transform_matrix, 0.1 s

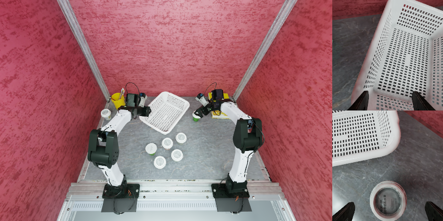R 503 -192 125, 44 45 -77, 70 -71 -1, 93. L 464 191 163, 60 -35 -72, -34 -93 18, 59. Camera -121 63 891, 63 -1 -78, 0 -100 1
right matrix: 0.554 0.704 0.444 0.503 0.540 -0.710 0.451 -0.192 0.633 -0.010 -0.774 0.125; gripper: 0.093
left matrix: 0.727 -0.337 0.598 0.464 -0.137 -0.925 -0.354 0.191 0.672 0.176 -0.719 0.163; gripper: 0.059

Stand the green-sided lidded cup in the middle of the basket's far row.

right matrix: 0.554 0.704 0.445 0.503 0.540 -0.710 0.451 -0.192 0.633 -0.010 -0.774 0.125
left matrix: 0.720 0.041 0.693 0.443 0.148 -0.984 -0.096 0.188 0.678 0.172 -0.715 0.166; gripper: 0.060
